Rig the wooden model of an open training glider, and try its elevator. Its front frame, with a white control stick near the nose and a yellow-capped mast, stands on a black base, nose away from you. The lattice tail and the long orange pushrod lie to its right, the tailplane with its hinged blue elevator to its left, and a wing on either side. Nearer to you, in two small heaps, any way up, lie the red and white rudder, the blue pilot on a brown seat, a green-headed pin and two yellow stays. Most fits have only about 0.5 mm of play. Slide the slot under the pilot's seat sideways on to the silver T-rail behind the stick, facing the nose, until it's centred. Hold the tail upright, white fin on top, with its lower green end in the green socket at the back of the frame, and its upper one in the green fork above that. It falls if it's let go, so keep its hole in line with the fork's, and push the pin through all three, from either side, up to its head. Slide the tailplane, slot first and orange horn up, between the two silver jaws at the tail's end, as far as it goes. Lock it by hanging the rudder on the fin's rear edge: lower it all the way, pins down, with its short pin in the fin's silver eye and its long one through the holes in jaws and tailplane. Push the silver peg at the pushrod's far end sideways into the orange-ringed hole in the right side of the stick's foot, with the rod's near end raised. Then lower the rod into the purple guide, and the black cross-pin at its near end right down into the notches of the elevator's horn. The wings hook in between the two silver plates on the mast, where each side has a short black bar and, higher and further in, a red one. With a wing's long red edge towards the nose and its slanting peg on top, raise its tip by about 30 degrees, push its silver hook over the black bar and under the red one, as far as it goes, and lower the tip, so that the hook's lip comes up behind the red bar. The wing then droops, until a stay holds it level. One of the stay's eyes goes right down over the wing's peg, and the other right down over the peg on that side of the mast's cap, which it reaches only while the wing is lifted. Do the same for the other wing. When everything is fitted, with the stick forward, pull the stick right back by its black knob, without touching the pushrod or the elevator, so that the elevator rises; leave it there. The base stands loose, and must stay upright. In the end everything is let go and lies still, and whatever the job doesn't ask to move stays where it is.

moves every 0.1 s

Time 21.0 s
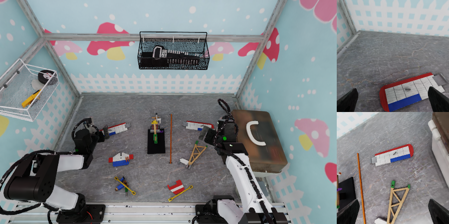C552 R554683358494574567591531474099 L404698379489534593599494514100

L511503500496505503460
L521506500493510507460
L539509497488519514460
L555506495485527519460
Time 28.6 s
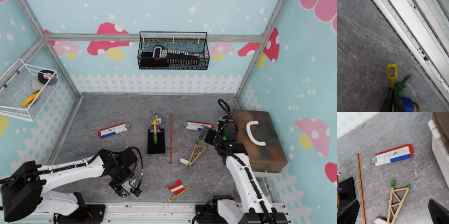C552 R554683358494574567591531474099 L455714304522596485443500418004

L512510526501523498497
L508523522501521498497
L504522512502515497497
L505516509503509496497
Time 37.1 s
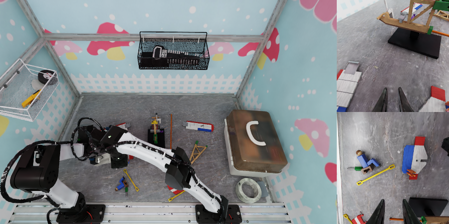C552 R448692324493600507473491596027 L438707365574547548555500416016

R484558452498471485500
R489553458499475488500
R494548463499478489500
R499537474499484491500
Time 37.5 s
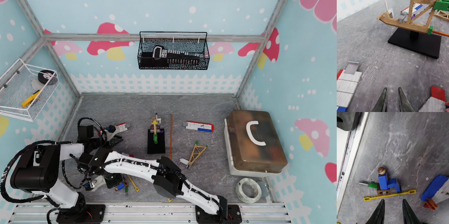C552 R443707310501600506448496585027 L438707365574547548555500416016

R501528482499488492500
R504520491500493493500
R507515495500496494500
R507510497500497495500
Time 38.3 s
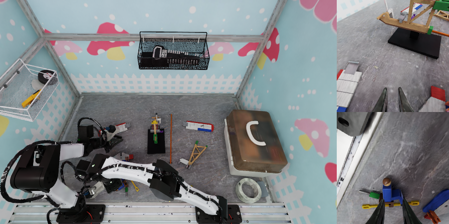C552 R442711308503600506442497581027 L438707365574547548555500416016

R507507497499499495500
R506506497499499496500
R503503499
hold
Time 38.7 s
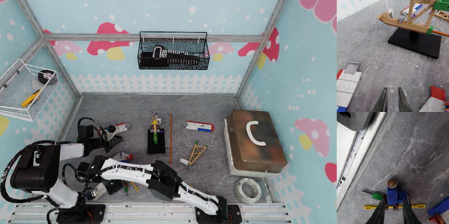C552 R444713307508600505441500581027 L438707365574547548555500416016

R499497501
R498497501
R498498501
R498498501
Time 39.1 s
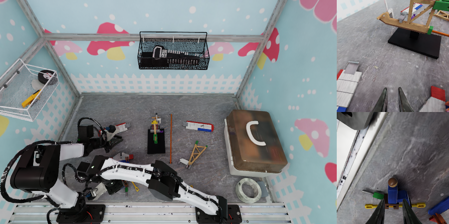C552 R444713307508600505441500581027 L438707365574547548555500416016

R498498501
R498498501
R498499501
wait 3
R500506500500502501500
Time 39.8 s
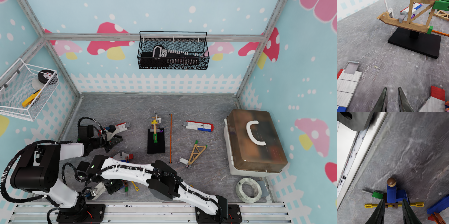C552 R443713307507600506441500581027 L438707365574547548555500416016

R501511499
R502513499500503501500
R500508500500503502500
R496502501500503504500
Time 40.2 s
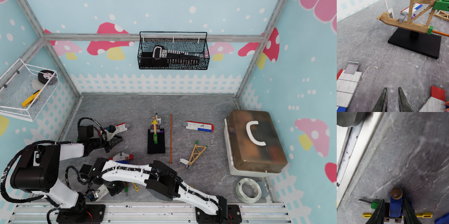C552 R445719307510599505441502581027 L438707365574547548555500416016

R496498501500503504500
R498499501500502503500
R500500501
R501501500
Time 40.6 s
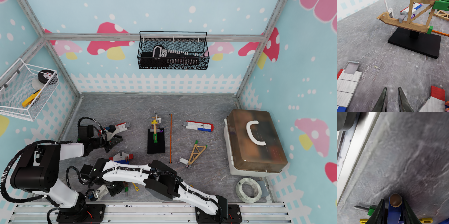C552 R444720307508599505441501581027 L438707365574547548555500416016

R501498500
R500496500
R501497500
R501497500
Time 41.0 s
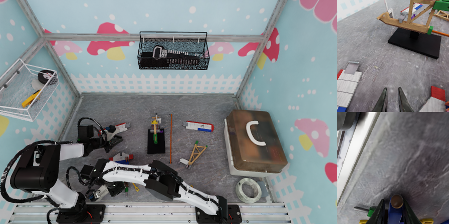C552 R444721307508600505441500581027 L438707365574547548555500416016

R501496500
R501497500
R500496500
R501496500
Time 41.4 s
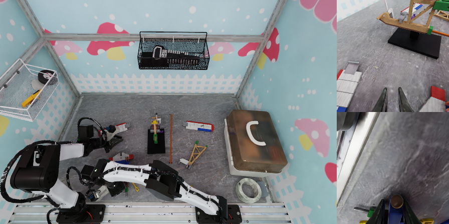C552 R444721307507600506442500581027 L438707365574547548555500416016

R501496500
R501497500
R500497500
R500497500
R500497500
R500497500
R500497500
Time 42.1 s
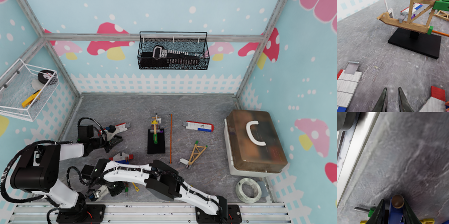C552 R444721306507600505442500582027 L438707365574547548555500416016

R500497500
R499497500
R499497500
R498497500
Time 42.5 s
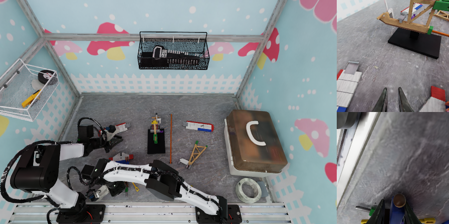C552 R445721306508600505442500582027 L438707365574547548555500416016

R498498500
R498499501
R498499500
R498499500
R498499500
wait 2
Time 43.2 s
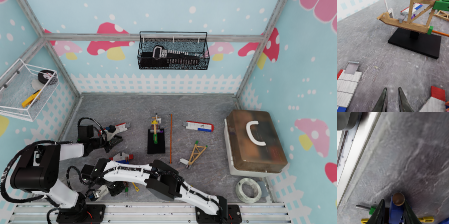C552 R444720306507600505442500582027 L438707365574547548555500416016

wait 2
R501491501500503499500
R503482503500506498500
R501486503500505499500
R502498503500503498500
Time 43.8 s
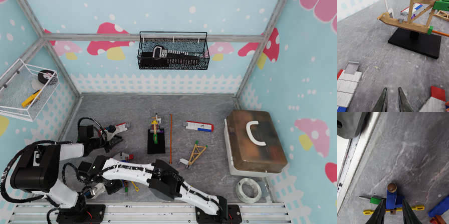C552 R442714307504600506445497584027 L438707365574547548555500416016

R506512501499501496500
R505515501499500497500
R504517501500500497500
R505520501499500497500
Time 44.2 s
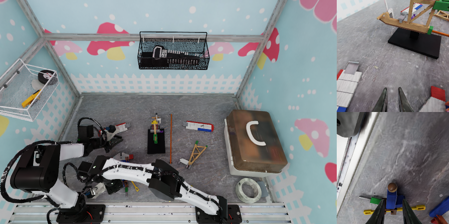C552 R443715307504600505446498584027 L438707365574547548555500416016

R505521501499500497500
R505520501499500497500
R504516501
R503514501
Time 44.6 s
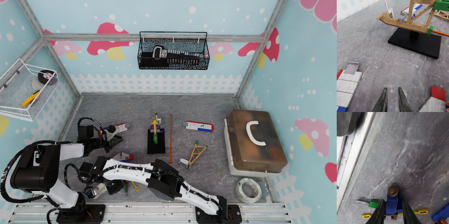C552 R443716307505600505446498584027 L438707365574547548555500416016

R504513500500500497500
R505513500499500497500
R505513500499500497500
R504512500499500497500
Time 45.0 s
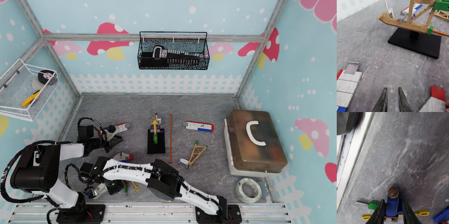C552 R443717307505600505446499584026 L438707365574547548555500416016

R503510500
R502508500
R502508500
R502507500
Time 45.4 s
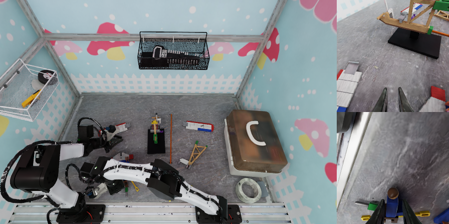C552 R444718308506600505446499584026 L438707365574547548555500416016

R502507499
R501505499
R500503499
hold
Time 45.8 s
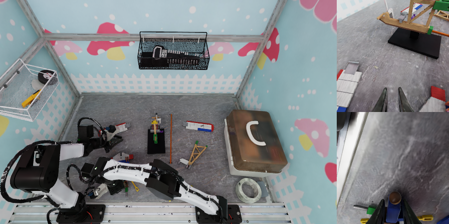C552 R444720308507600504446500584026 L438707365574547548555500416016

hold
R500498500
R500498500
R499498500
R499498500
R500498500
R499498500
R499498500
R500498500
R500498500
R499498500
R500498500501500500479
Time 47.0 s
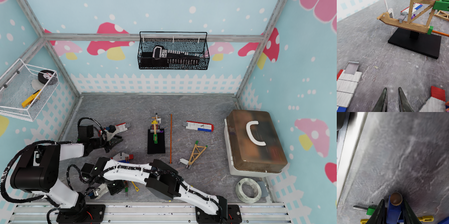C552 R444720308507600504446500584021 L438707365574547548555500416016

R500498500501500500479
R500499500501500500491
R500499500501500500492
R500499500501500500492
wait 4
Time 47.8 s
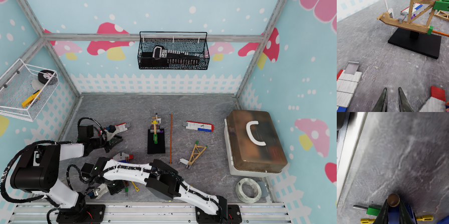C552 R444720308507600505446500584015 L438707365574547548555500416016

hold
hold
hold
hold
R501487500
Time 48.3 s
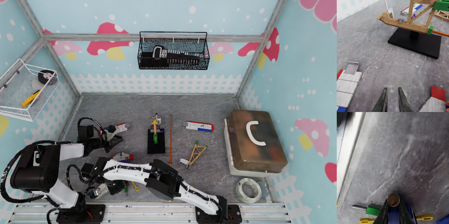C552 R444720308508600505446500584015 L438707365574547548555500416016

R502475500
R512455502499500502490
R522439505499500503490
R538428505498500504490
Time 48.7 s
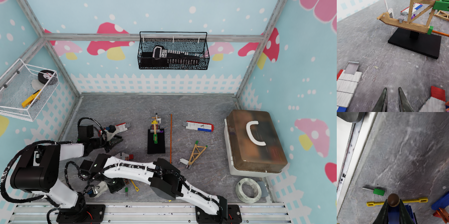C552 R446712308507600505446499584015 L438707365574547548555500416016

R547422507497500505490
R555428505497501507490
R558436502496501507490
R548450508494508514490
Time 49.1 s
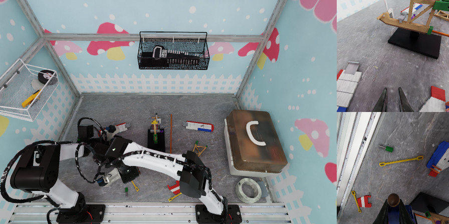C552 R464686312499600505450495586015 L438707365574547548555500416016

R534458517492514522490
R506472534490521531490
R481480545490525538490
R459485556491526542490
